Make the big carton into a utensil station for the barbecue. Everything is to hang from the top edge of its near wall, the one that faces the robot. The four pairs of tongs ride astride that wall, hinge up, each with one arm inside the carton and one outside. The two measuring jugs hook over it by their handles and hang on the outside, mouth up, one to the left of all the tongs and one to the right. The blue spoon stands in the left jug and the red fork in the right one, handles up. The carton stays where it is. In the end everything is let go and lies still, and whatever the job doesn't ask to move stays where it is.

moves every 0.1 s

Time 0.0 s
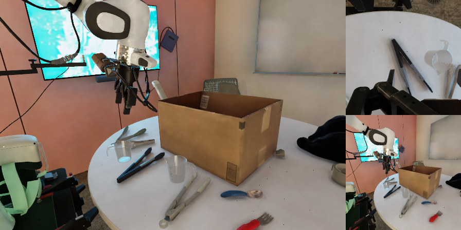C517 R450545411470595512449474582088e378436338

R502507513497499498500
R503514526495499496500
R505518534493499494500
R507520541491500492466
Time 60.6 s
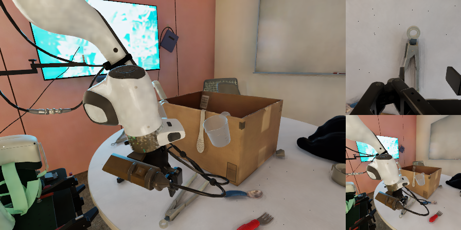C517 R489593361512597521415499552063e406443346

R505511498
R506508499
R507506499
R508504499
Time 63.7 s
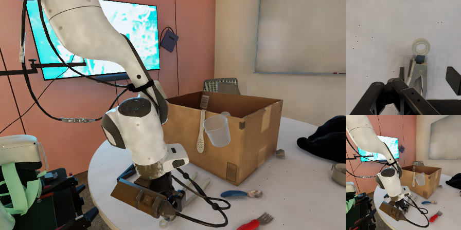C517 R490610362511597521414499552063e423453351

R505515500
R504516500
R504513499
R504510499
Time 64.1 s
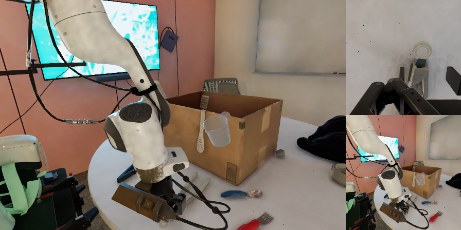C517 R490613362511597521414499552063e425455351

R505507499
R504505499
R504505499
R503505499
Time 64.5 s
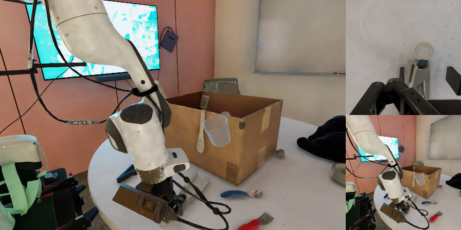C517 R491614362512597521414499552063e426455351

R503505499
R502504500
R501502500
hold
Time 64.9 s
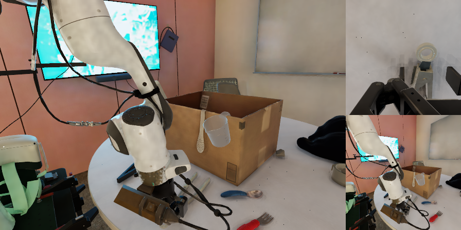C517 R492615362511597521414499552063e427456351

hold
hold
R500499500500499499460
R500499500500499499460
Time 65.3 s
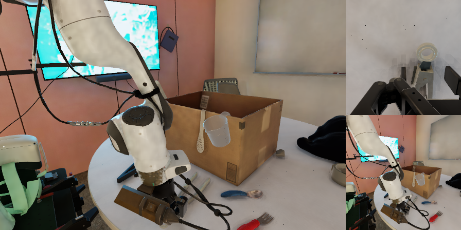C517 R492615362512597520414500551054e427456351

R500499500500500500460
R500499500500500500460
R500499500500500500461
R499499500500500500471
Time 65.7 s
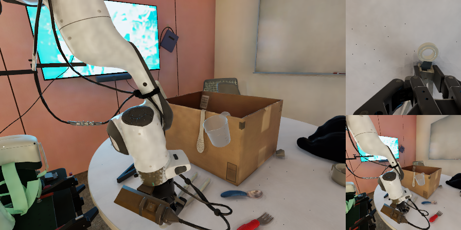C517 R492615362512597521414500551024e427456351

R499499500500500500476
R499499500500500500476
R499499500500500500476
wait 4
R499486500500498500490
R499472500500496501490
R498461502499489503490
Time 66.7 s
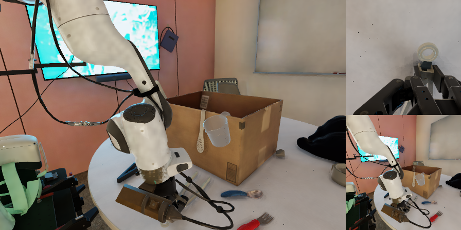C517 R493613361512597520412501548024e425455351

R493454505498483505490
R489448509497479507490
R486446512495477507490
R485442514494477507490
